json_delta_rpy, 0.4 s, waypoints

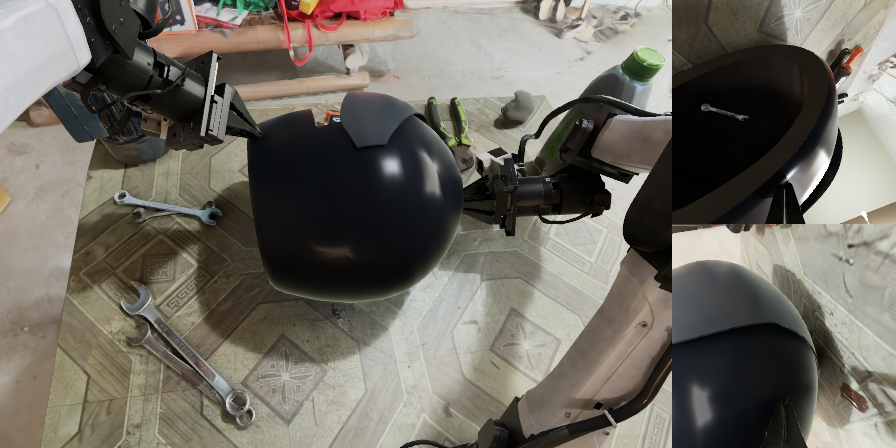R 347 -281 86, 30 87 -39, -34 -29 -90, 0. L 417 4 187, 13 -68 -72, 91 -21 36, 0. Camera 57 -2 552, 50 -18 -85, -18 -98 10

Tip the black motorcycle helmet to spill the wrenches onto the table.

{"right": {"position": {"x": 2.3, "y": 0.9, "z": 2.8}, "rotation": {"roll": 0.5, "pitch": -0.2, "yaw": -0.1}}, "left": {"position": {"x": -1.1, "y": 7.0, "z": 8.9}, "rotation": {"roll": -0.4, "pitch": 0.3, "yaw": 1.1}}}
